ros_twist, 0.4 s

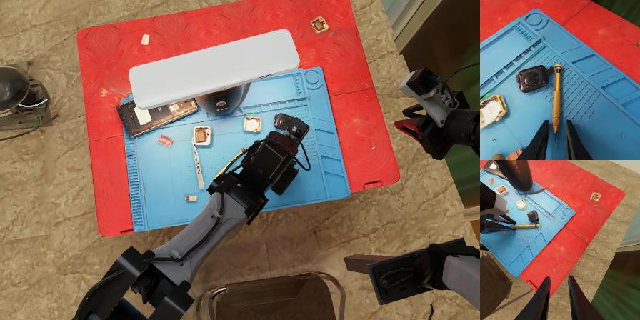R 282 -315 147, 51 36 -78, 58 -82 0, 26. L 303 -100 17, 37 -51 -78, -81 -59 0, 24. Camera 140 37 817, 22 -6 -97, -27 -96 0

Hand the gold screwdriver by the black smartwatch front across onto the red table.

right_twist: {linear: {x: -0.001, y: 0.000, z: -0.001}, angular: {x: 0.00, y: 0.00, z: 0.00}}
right_gripper: {position: 0.026}
left_twist: {linear: {x: -0.002, y: 0.002, z: -0.005}, angular: {x: 0.00, y: 0.00, z: -0.01}}
left_gripper: {position: 0.024}
